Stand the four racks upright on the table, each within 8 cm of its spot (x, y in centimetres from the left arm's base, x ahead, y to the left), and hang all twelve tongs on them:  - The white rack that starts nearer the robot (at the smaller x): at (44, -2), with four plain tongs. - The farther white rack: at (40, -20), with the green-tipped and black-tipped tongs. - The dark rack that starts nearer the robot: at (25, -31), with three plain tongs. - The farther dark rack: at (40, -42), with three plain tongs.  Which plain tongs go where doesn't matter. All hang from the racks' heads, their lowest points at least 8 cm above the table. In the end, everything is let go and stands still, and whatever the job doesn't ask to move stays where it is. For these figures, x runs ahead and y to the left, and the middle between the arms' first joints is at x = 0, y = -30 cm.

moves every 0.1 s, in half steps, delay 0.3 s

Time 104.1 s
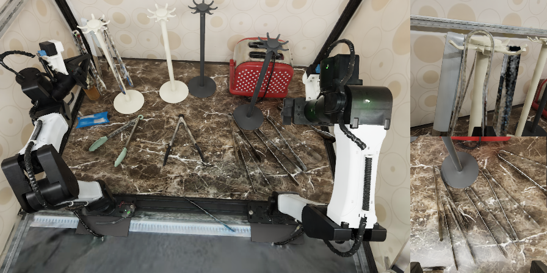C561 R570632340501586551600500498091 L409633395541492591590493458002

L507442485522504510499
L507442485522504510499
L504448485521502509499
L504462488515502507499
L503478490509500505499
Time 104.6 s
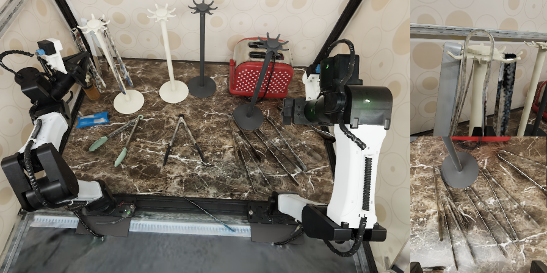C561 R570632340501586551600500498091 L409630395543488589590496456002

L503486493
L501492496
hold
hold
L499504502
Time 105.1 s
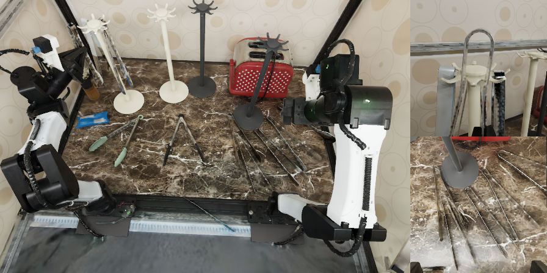C561 R570632340501586551600500498091 L410625394545482588589503455002

L499504502
L499504502
L499504502
L499504502
L499504502
L499504502
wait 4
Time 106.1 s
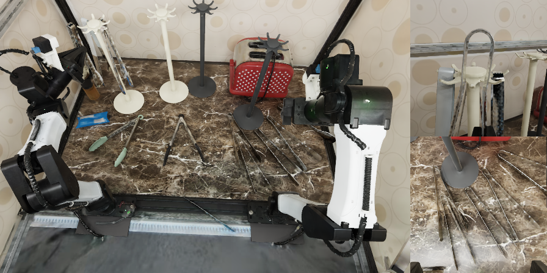C561 R570632340501586551600500498091 L410625393545482588589503455002

L501498511
L504496521
L507496526
L507502529
L510512529
L510514526
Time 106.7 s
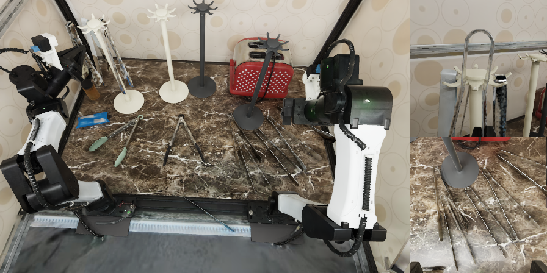C561 R570632340501586551600500498091 L410623394544482588590504456002

L511512527
L511510527
L512510533
L514512537
L514522537
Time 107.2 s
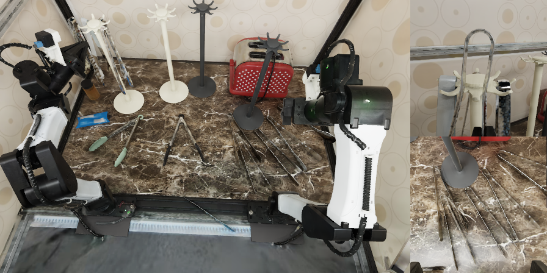C561 R570632340501586551600500498091 L411623397544482588590504456002

L512530533497502497499
L510542523497502495499
L507542513496502492499
L508536506496502492499
L508540506495502491499
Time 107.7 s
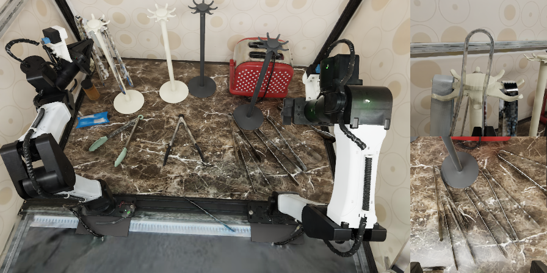C561 R570632340501586551600500498091 L413626403544483588590502456002

L508540506495502491499
L508544506493502489499
L508544506493502489499
L508542506495502491499
L509542505495502491499
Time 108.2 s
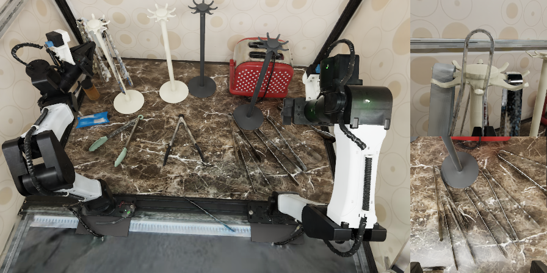C561 R570632340501586551600500498091 L413629403543482589590500457002

L509538505495504493499
L509532505495504493499
L509526505497504495499
L507526503495504496499
L507526503495504496499
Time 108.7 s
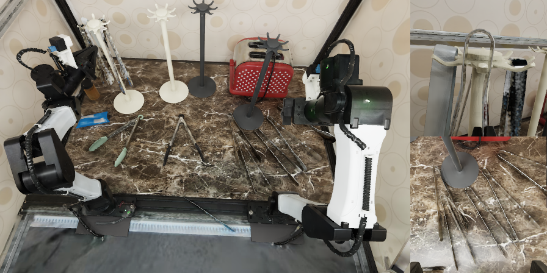C561 R570632340501586551600500498091 L414632404542482589590496457002

L509528505495504496499
L507524503495504496499
L506514502
hold
hold
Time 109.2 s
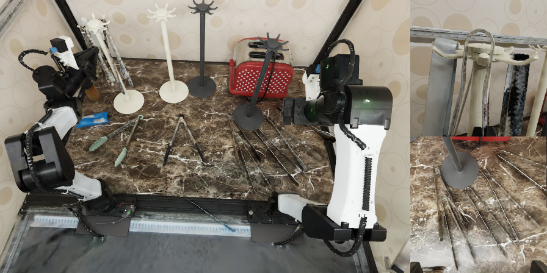C561 R570632340501586551600500498091 L414635404542482589590494456002

hold
hold
hold
L501502498500500500514
L501502498500500500514
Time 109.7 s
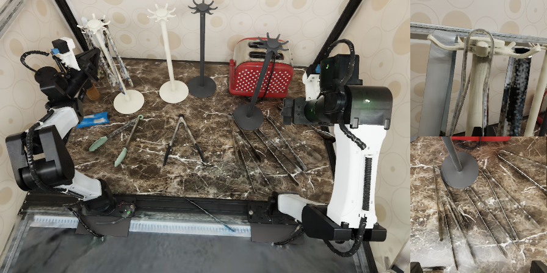C561 R570632340501586551600500498091 L414635404542482589590493456002

L501502498500500500510
hold
L500506500
L500504500
L488504477
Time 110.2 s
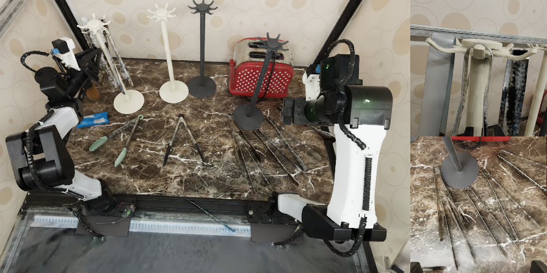C561 R570632340501586551600500498091 L415635404543481589589494456015

L475504454
L472502436494498501500
L472490429493496502500
L499500440482494501507
L519524454467492499507
L534554468452490500509
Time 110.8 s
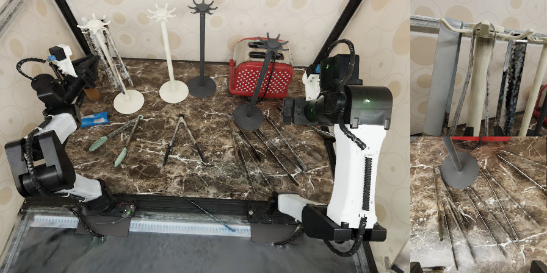C561 R570632340501586551600500498091 L412638398541484590590492457015

L541574474443488500506
L543588478438486501508
L540586476438484504506
L539576477440482508508
L539566477442482512506
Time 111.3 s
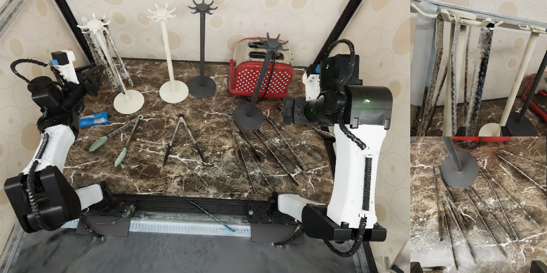C561 R570632340501586551600500498091 L417638389540497591590486460027

L541562481445484515508
L539562483445484515505
L538566487443484516507
L539568490442484515505
L542566490443484516508
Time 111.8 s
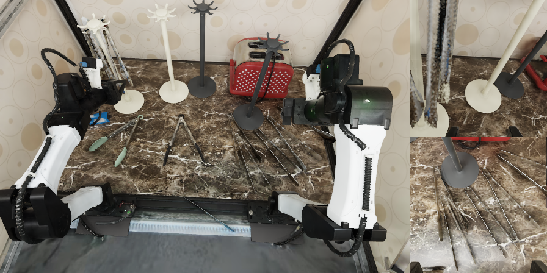C561 R570632340501586551600500498091 L431652384537532587592475470039

L543562488446484516506
L522542489463484514500
L520540491464484512505
L529540490463484514505
L529528495470488512500
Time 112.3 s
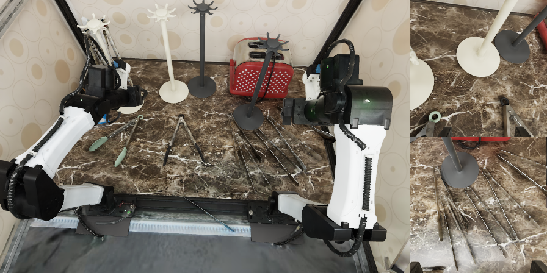C561 R570632340501586551600500498091 L446666382531565569595476480051

L535536492467488512505
L534540489465486515505
L529532493469486513500
L537538486467488515506
L534544484465486515506
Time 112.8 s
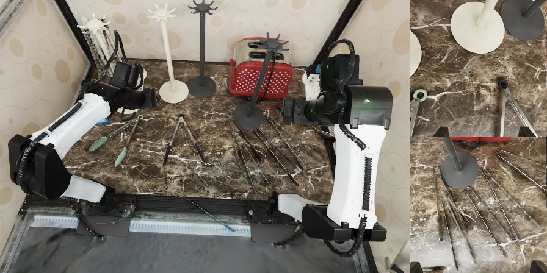C561 R570632340501586551600500498091 L455675381524580554597479489059

L531536487470488515500
L534544484466488516500
L533546478462486518500
L529538483468488518500
L525542479468488518500
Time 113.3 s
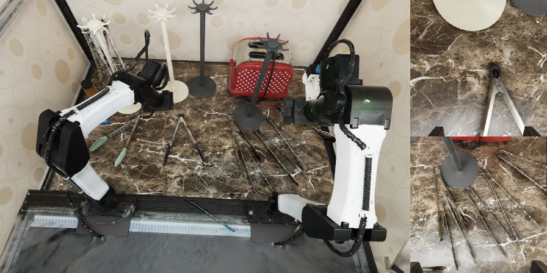C561 R570632340501586551600500498091 L466683380517590539598484494066

L514538476471488517500
L512532479473488517500
L509528479475490516500
L501518480479492514500
L498514483483494512500
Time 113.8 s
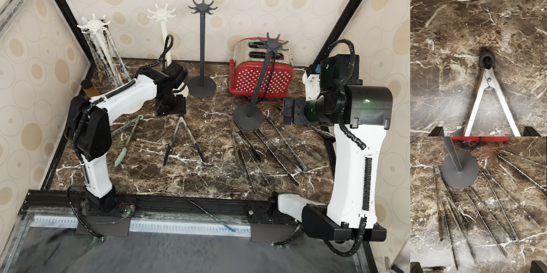C561 R570632340501586551600500498091 L476693378508597521600491502066

L497512482484494510500
L499512482484496510500
L499514482482496509500
L499514482482496509500
L499514482482496509500
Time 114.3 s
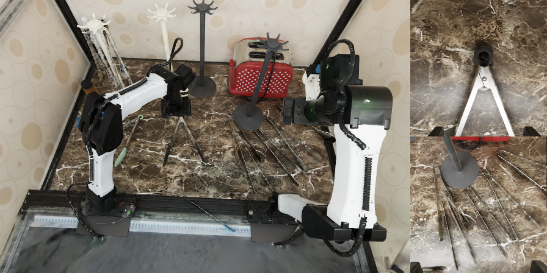C561 R570632340501586551600500498091 L479697378504599513600496505066

L497510482485496509500
L494504482488498508500
L490500484491498508500
L490498487492498507500
L489498488492498507500
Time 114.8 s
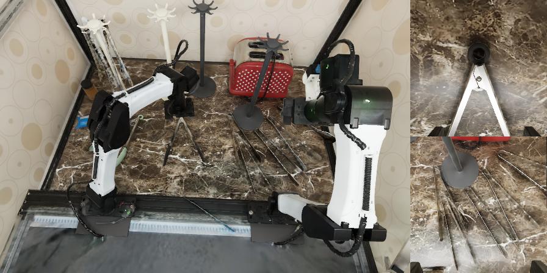C561 R570632340501586551600500498091 L481700377502600507600498507066

L489498488492498507500
L490500490493498505500
L492502491495500503500
L494502495
L497502497
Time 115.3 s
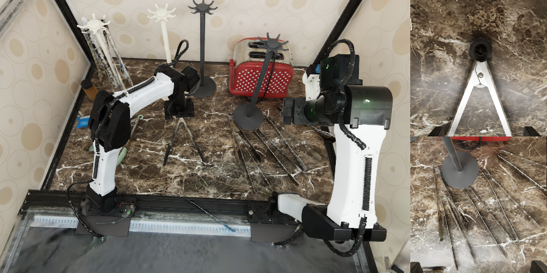C561 R570632340501586551600500498091 L481700376500600506600499508066

hold
hold
hold
L506516505
L514530508504502498500
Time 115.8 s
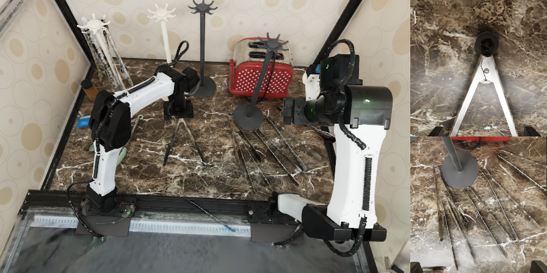C561 R570632340501586551600500498091 L480700375499600503600501508066

L514544511
L510550510
L503550505
L502546504
L502540504
L502536504
L500532503
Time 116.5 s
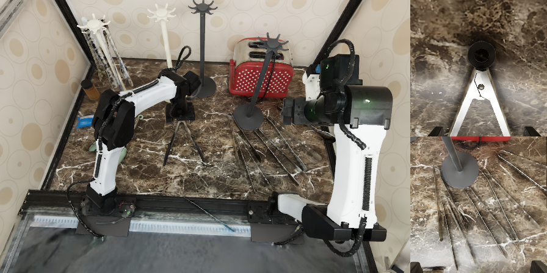C561 R570632340501586551600500498091 L481706376499600504600501508066

L497530500
L496530499499500502500
L494530498
L493530497
L494522495
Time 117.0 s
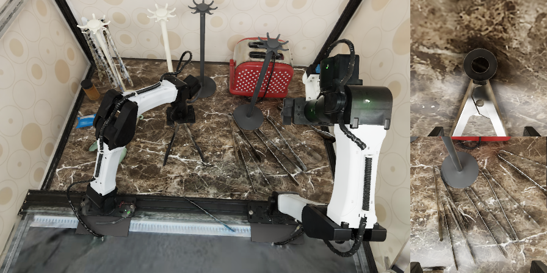C561 R570632340501586551600500498091 L481712376500600505600500508066

L495516496
L497510497
L496510499
L495512496
L495510496
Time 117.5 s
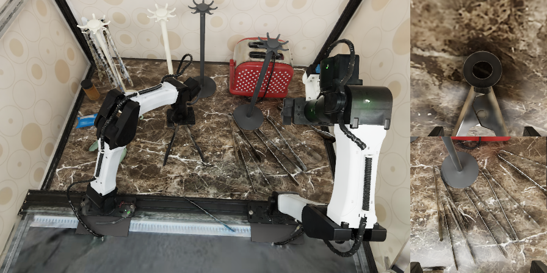C561 R570632340501586551600500498091 L481714376499600504600500508066

L495508496
L497504500
hold
hold
hold
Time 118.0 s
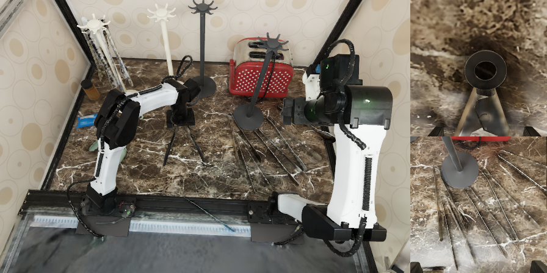C561 R570632340501586551600500498091 L481715376499600504600501508066

hold
R482504519506494502500 L498500499499502502460
R463508537513488503500 L500500500499500502460
R445512553519484505500 L500484500500500500460
R436508564524484509500 L500468500500500500470
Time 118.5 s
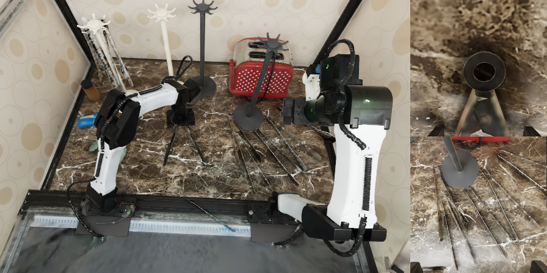C561 R569632340501586551600500498091 L481716376499600504600501507056

R436500569528488510500 L500456500500500500473
R434498573530490511494 L500440500500500500474
R431496573531490509494 L502428504503500500474
R431496573531490509500 L500422503
R431494573532490511500 L492410501509502495490
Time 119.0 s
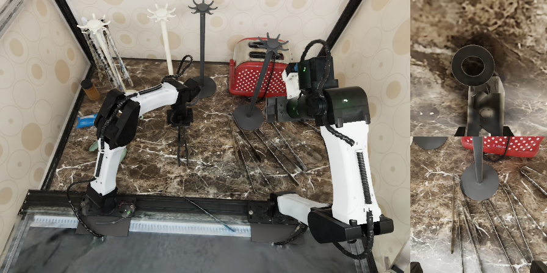C561 R558637348491582557599502512090 L480714375498600503600502507028

R431496576531492512500 L482400501518506491490
R429498576530492511500 L476386501523508488490
R424500578528492513495 L471380505528510487490
R424500578528492513495 L467386509531510487490
R426500576528492513500 L462394508533510488490
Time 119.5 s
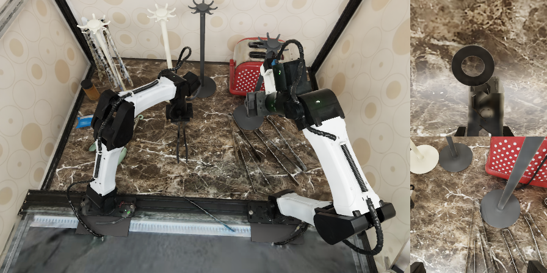C561 R544640359482573566597505522086 L480704375500600505600500505028

R426498576531492512500 L464404512534512486490
R426500576531492512500 L466408516537512486490
R425500573531492512500 L469410519540512486490
R425500573531492512495 L472414521543510485490
R424498572530490514495 L476416524544510484490
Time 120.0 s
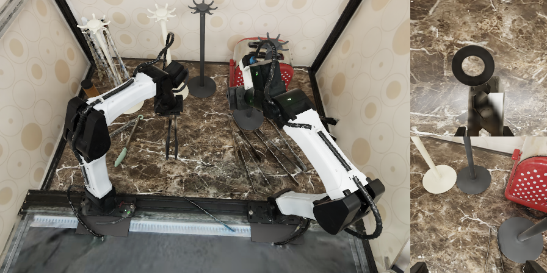C561 R530645370473563572595506530082 L474687374508598519600492498028

R424498572533490514500 L476416527544510484490
R424500569533490514500 L476418527545510485490
R420502567533488514500 L477418528545510485490
R422500565533488514500 L479418526548510485490
R420500564534488515495 L480416528548510485490
